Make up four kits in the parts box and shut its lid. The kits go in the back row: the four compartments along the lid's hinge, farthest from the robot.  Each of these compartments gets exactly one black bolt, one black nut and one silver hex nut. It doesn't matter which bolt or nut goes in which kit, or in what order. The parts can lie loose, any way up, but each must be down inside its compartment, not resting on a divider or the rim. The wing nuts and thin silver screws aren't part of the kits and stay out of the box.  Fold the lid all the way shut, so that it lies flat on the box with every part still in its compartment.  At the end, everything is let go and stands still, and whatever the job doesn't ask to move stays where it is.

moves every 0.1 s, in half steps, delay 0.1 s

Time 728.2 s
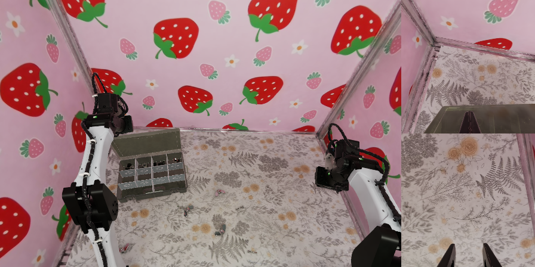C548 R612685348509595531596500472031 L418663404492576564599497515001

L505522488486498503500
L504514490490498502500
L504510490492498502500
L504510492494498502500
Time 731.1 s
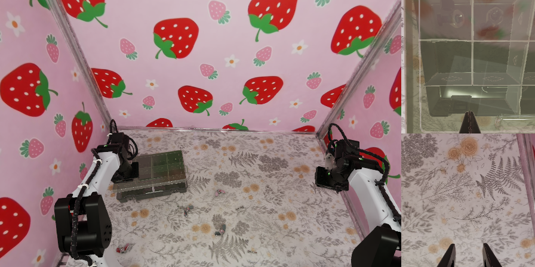C548 R612685348509595531596500472031 L425698359496599516599501516001

L511548479484500493500
L509542482486498493500
L509530484490498492500
L509524484492498494500
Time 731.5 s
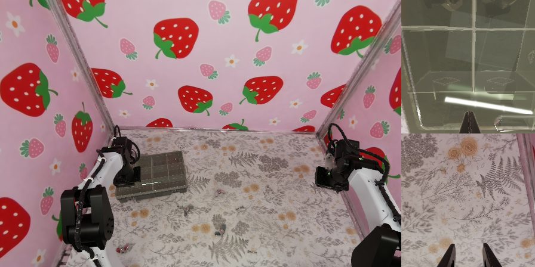C548 R612685348509595531596500472031 L425705358497600508599501516001

L509516486494498494500
L509512486496498494500
L509512486496500494500
L509512486496500494500
L509512486496500494500
L509510486496500494500
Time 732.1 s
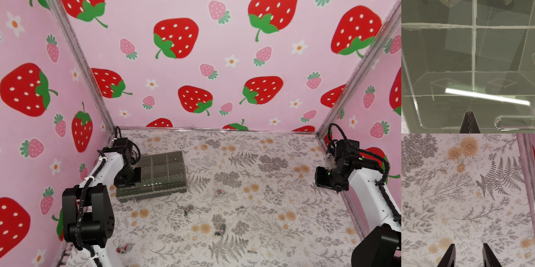C548 R612685348509595531596500472031 L425706357498600507599501516001

L507510488496500494500
L507510488496500494500
L507510488496500494500
L507510488496500496500
L508510490494500496500
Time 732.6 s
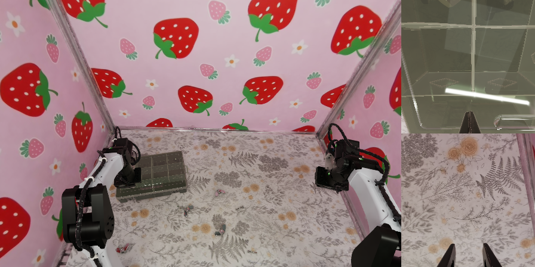C548 R612685348509595531596500472031 L426706357498600507599501516002

L508510490494500494500
L508508490494500494500
L508508490494500494500
L508508490494500494500
L508510490494500494500
L508508490494500494500
L508508490494500494500
L508510490494500494500
L506464494510500496500
L506418496524500497500
L506382494536500498540
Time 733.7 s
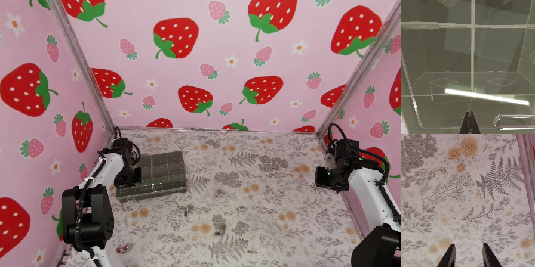C548 R612685348509595531596500472031 L426706357499600508599500516002

L498350500546498504540
L496356500546498504540
L496378496538498504519
L496422496524498503511
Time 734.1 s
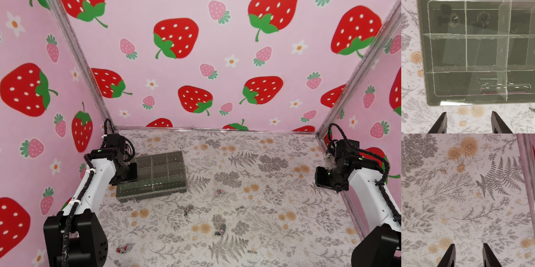C548 R612685348509595531596500472031 L427687356499596528599496516054

L494452498514498503500
L494492504500498502500
L494520508492498502500
L492520510492498502500
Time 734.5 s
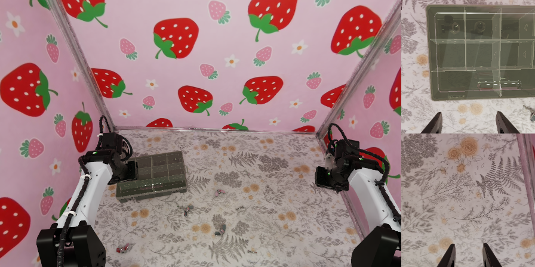C548 R612685348509595531596500472031 L427683355499595532599496515060

L492510510
L494490508
L494478508506498504500
L492478508506498504500
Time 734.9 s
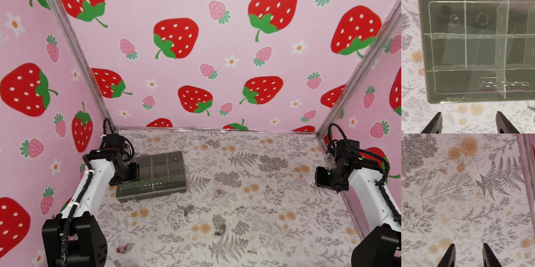C548 R612685348509595531596500472031 L427688355499596527599496516060

L494478508506498504500
L494480506506498504500
L496484504506500502500
L496490502
L496490502
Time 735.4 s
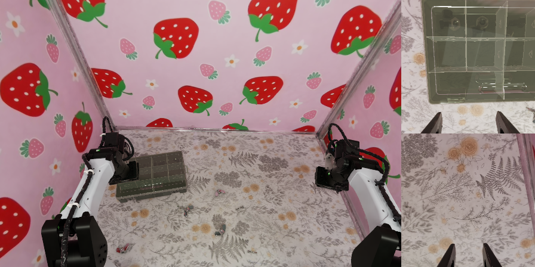C548 R612685348509595531596500472031 L427686356499596528599496516060

L496492502
L496494502
L498496502
hold
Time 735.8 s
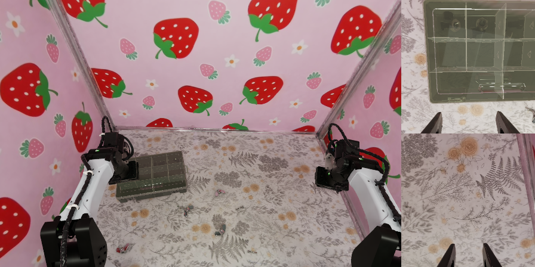C548 R612685348509595531596500472031 L427685356499596529599496516060

hold
hold
hold
hold
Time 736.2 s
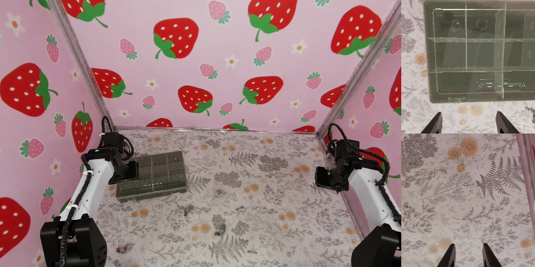C548 R612685348509595531596500472031 L427685356499596530599496516060

hold
hold
hold
hold
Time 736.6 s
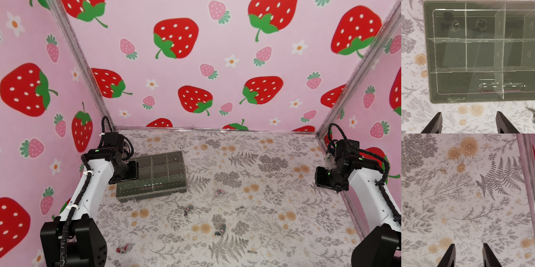C548 R612685348509595531596500472031 L427685356499595530599496516060

hold
hold
hold
hold
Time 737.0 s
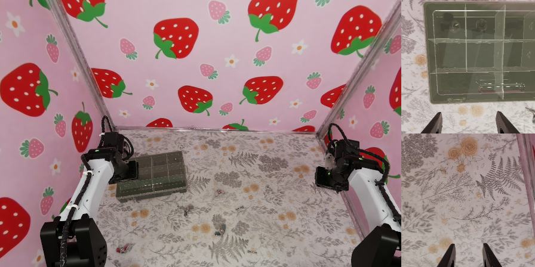C548 R612685348509595531596500472031 L427685356499595530599496516060

done
